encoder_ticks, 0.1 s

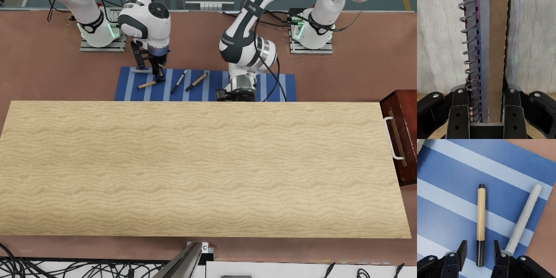R joints 40 7 14 -151 -27 148 147, 242 -223 52, 9 -23 -97, -93 -37 0, 40. L joints -53 24 12 -116 126 121 -62, 653 133 307, 100 -1 0, 0 1 -100, 31. Camera 880 27 1034, -32 -1 -95, -1 100 -1
2503,2128,2212,329,1743,3733,3717,40,1443,2319,2182,729,3482,3422,1347,31

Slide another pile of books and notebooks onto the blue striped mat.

2503,2128,2212,329,1743,3733,3717,40,1390,2225,2163,611,3434,3359,1363,0
